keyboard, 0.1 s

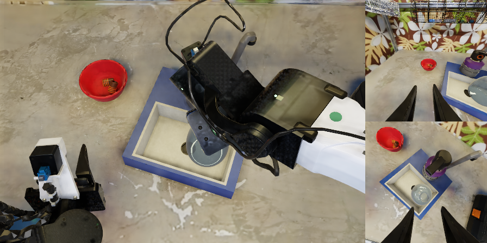R 59 505 285, -8 84 53, 88 -19 43, 49. L -174 525 227, -9 17 98, 100 0 9, 30. Camera 696, 0 88 48, 100 0 0

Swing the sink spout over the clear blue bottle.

R> d3 r2 w5 q3 l2
